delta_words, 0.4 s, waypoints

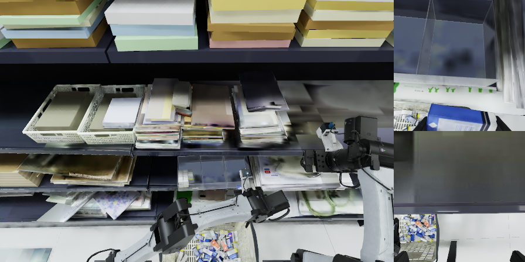R 394 584 356, 0 89 46, 100 0 -2, 95. L 188 789 352, 0 70 72, 99 -9 10, 58. Camera 882, 0 76 65, 100 0 0

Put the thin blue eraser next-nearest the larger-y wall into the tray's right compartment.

R right 0 L left 1 up 3 away 9 tipaway 3 ccw 1 tipleft 1 close 11
